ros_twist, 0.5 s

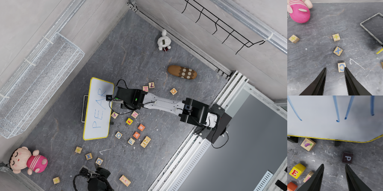R 445 -110 53, 32 24 -92, 59 -81 -1, 51. L 349 261 81, 65 0 -76, 0 -100 0, 45. Camera 321 -123 1210, 5 -6 -100, -80 -60 0

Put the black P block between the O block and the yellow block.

right_twist: {linear: {x: 0.016, y: -0.031, z: -0.031}, angular: {x: 0.01, y: -0.02, z: -0.16}}
right_gripper: {position: 0.052}
left_twist: {linear: {x: 0.000, y: 0.000, z: 0.000}, angular: {x: 0.00, y: 0.00, z: 0.00}}
left_gripper: {position: 0.044}
